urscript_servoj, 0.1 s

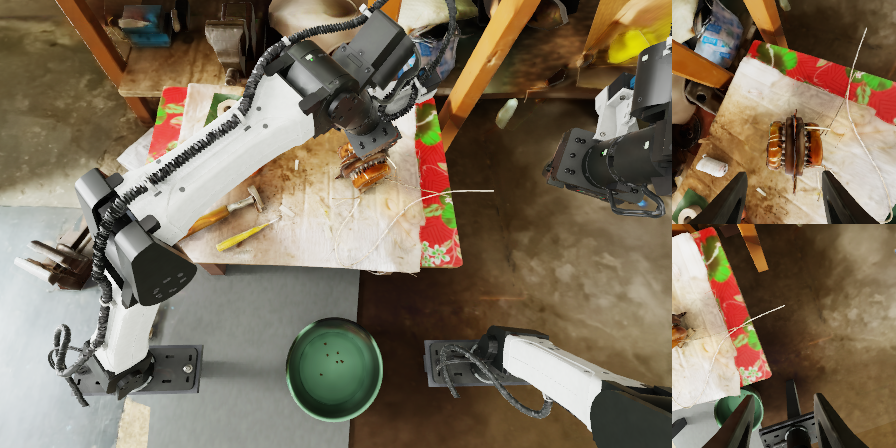R joints -7 72 88 -84 5 11, 246 -353 596, 37 -13 -92, -33 -94 0, 45. L joints -49 125 130 -60 -3 19, 367 -99 536, 40 -40 -82, -87 -43 -22, 56. Camera 0 3 1039, 36 -6 -93, -2 -100 6
servoj([-0.1165, 1.2497, 1.5354, -1.4591, 0.0840, 0.2007]) # right
rq_move(134) # right
servoj([-0.8512, 2.1832, 2.2620, -1.0451, -0.0437, 0.3397]) # left
rq_move(103) # left

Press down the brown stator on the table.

rq_move(131) # right
servoj([-0.8493, 2.1794, 2.2496, -1.0693, -0.0402, 0.3397]) # left
rq_move(102) # left
